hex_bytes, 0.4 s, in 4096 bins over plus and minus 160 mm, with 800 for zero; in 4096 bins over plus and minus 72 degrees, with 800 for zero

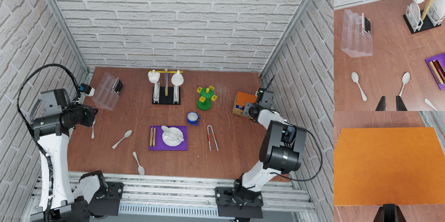R 439 844 544, 21 78 59, 94 0 -34, 14. L -299 643 415, 23 70 67, 94 1 -34, 14. Camera 932, -1 84 54, 100 1 0

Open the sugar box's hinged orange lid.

AA27F27908048437FADC5800800800800800800D9D
